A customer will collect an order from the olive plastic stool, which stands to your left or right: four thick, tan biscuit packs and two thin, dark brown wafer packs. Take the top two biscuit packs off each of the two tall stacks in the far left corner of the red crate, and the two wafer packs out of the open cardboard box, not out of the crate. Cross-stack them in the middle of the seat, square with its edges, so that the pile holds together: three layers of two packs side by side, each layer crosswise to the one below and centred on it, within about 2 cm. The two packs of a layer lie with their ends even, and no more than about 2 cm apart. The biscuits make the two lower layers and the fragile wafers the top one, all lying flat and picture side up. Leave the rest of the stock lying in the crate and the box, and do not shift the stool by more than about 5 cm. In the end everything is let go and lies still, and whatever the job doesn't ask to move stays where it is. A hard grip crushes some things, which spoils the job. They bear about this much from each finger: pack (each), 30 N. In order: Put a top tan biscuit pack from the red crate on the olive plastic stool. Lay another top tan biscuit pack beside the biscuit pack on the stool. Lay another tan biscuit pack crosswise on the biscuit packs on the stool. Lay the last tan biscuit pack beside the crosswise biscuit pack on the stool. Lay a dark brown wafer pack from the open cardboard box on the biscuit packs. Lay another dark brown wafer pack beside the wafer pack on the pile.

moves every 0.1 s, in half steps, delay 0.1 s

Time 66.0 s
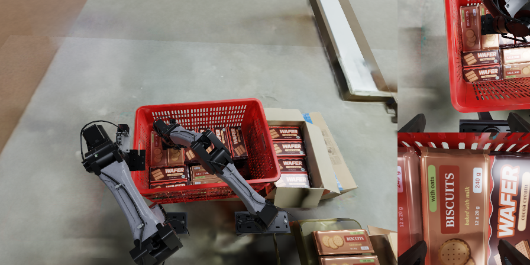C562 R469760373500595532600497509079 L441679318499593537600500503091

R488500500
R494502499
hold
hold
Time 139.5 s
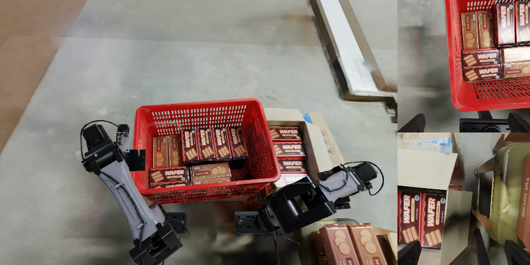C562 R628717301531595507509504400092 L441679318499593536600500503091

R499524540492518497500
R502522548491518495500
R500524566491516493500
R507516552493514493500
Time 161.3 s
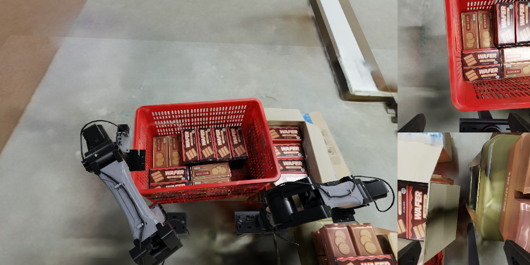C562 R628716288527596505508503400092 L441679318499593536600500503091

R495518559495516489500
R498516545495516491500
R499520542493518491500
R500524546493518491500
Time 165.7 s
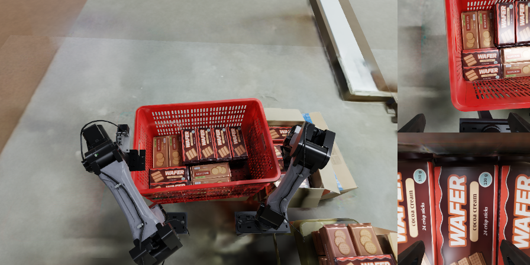C562 R616760345533594499499500400084 L441679318499593536600500503091

R498514496
R497530492
R497534492
R497530494
R498516496
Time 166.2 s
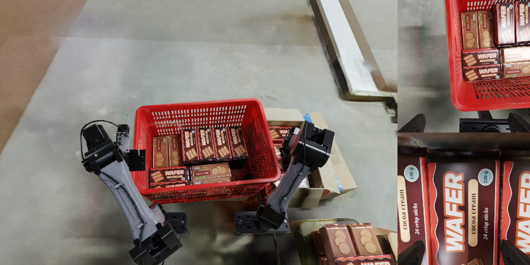C562 R615764345533595498499499400084 L441679318499593536600500503091

R498508496
R497504494
R497504492
R495504491
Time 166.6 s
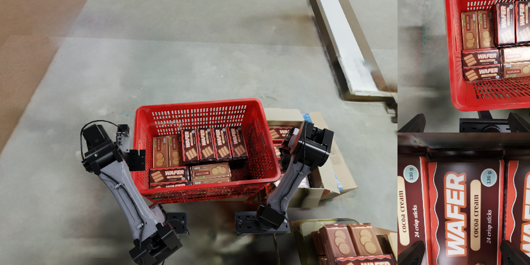C562 R616764345533594499499500400084 L441679318499593536600500503091

R495504491
R495514491
R497520494
R498522496
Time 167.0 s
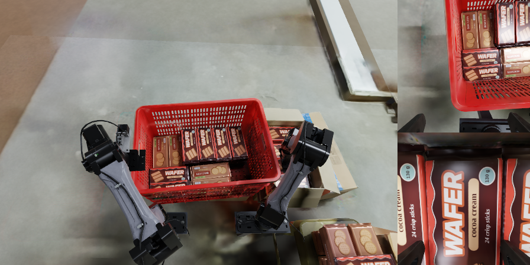C562 R615766345533594499499499400084 L441679318499593536600500503091

R498522496
R500518500
R500520498
R500520498
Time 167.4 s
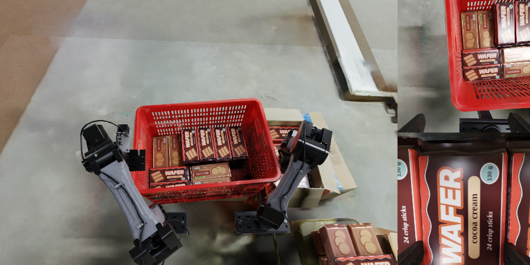C562 R615769345533594499499500400084 L441679318499593536600500503091

R500520498
R498518496
R496516497
R496512497
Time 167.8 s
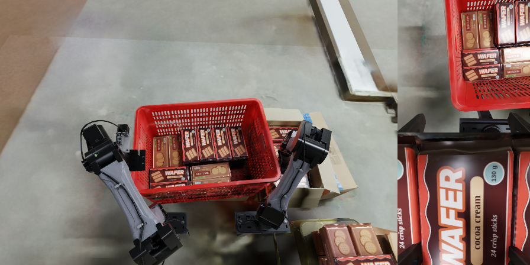C562 R615770345534594500498500400083 L441679318499593536600500503091

R495512495
R495512495
R495512495
R495510495
R495510495
R495510495
R498508496
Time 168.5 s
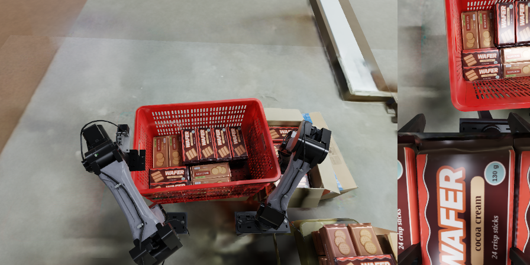C562 R616770345534594500498501400083 L441679318499593536600500503091

R498508496
R498506496
R496506497
R495508495498498502495
R495508495498498502495
R497510494
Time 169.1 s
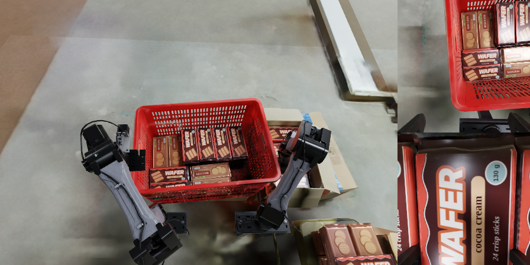C562 R615771345534594500498501400079 L441679318499593536600500503091

R495508495
R495508495
R495506495
R495504495
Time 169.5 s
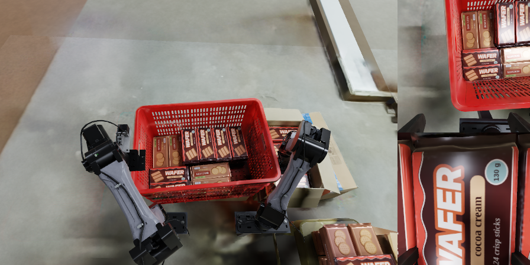C562 R616772345534594500498501400079 L441679318499593536600500503091

R495504495
R493504495
R493504495
R493504495
R495504495
R495502495
R495502495
R495502495
R495502495
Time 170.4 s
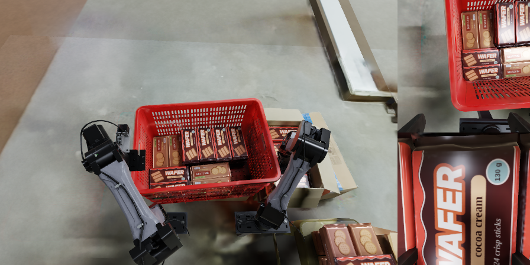C562 R615772345534594500500501400079 L441679318499593536600500503092

R495502495
R495502495
R496502497
R496502497
R498502496
R497502494
R498502496
R496502497
R498502496
R498502496
R498500496
R498500496
R498500496
R498500496
R498500496
R498500496498500502495
R498500496498500502495
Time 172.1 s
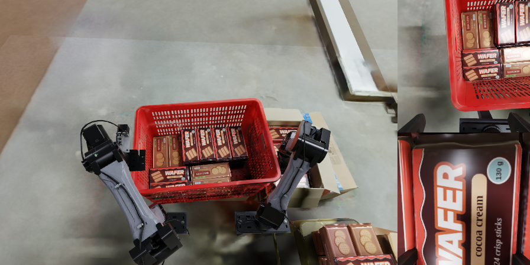C562 R615772345534594501500501400077 L441679318499593536600500503092

R498500498498500502492
R498500498498500502495
R498500498498500502495
R498476498498500502506
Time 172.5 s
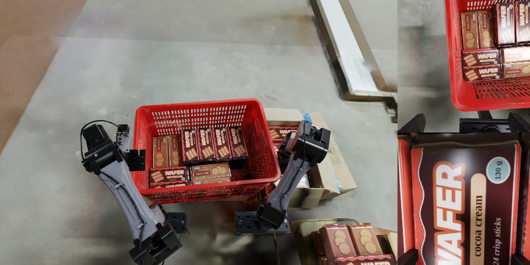C562 R615772345534594500500500400077 L441679318499593536600500503092

R498454500
R498436500
R503422506
R514406518507500493500
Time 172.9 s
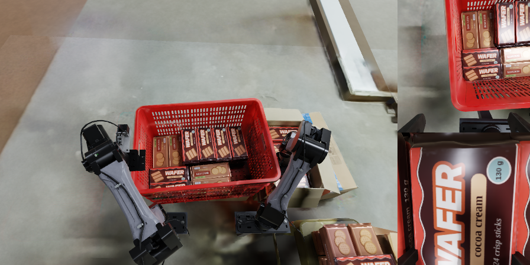C562 R612770342528596496500495400077 L441679318499593536600500503092

R521398524509500489500
R521380526511500489500
R522364528511500491500
R522338529513500490500
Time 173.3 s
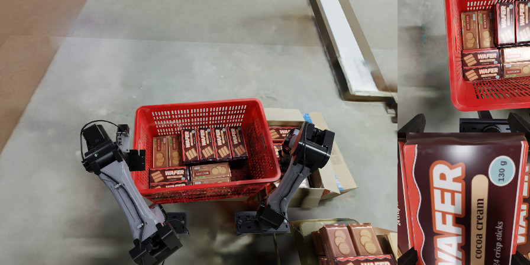C562 R612759340528596493499493400077 L441679318499593536600500503092

R522322531513498490500
R523356535515498490500
R530360512515498488500
R541360489515498488500
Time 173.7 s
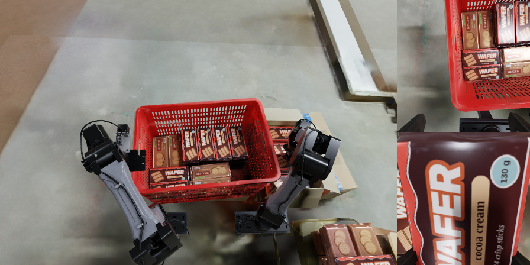C562 R612742340526596492499492400077 L441679318499593536600500503092

R552350461516496486500
R565344443520498481500
R567360427518494482500
R560378414512492482500
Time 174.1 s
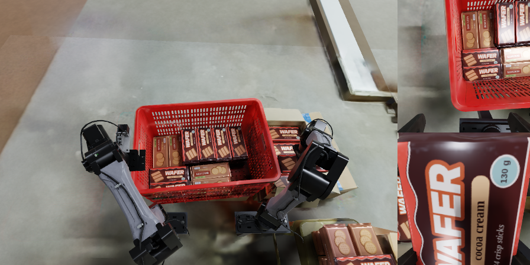C562 R617725328526596494497495400077 L441679318499593536600500503092

R554400421510490485500
R552412433512488482500
R552418445512486480500
R545430472513486478500
